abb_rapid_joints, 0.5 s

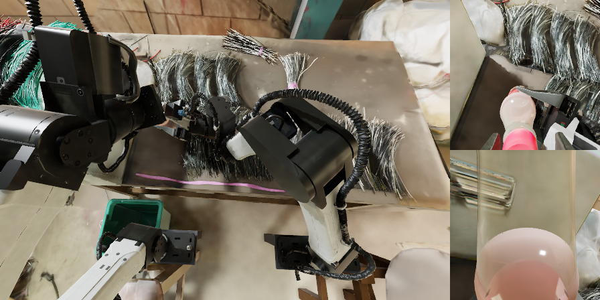R joints 41 129 59 71 -39 -17, 330 218 115, 17 99 1, 94 -16 31, 50. L joints -8 58 59 -47 -11 -20, 291 200 230, 69 10 -71, 23 -97 10, 46. Camera 60 16 552, 37 4 -93, 4 -100 -3
T_ROB_R: MoveAbsJ [41.0,128.8,59.0,71.0,-39.3,-17.4], vmax, fine, tool0;
T_ROB_R: g_MoveTo 50.5;
T_ROB_L: MoveAbsJ [-8.4,58.1,58.8,-47.3,-11.4,-19.8], vmax, fine, tool0;
T_ROB_L: g_MoveTo 45.9;

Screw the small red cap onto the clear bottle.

T_ROB_R: MoveAbsJ [41.0,128.8,58.9,70.0,-39.1,-17.3], vmax, fine, tool0;
T_ROB_R: g_MoveTo 35.6;
T_ROB_L: MoveAbsJ [-10.1,68.5,72.7,-64.2,-16.1,-67.8], vmax, fine, tool0;
T_ROB_L: g_MoveTo 46.5;
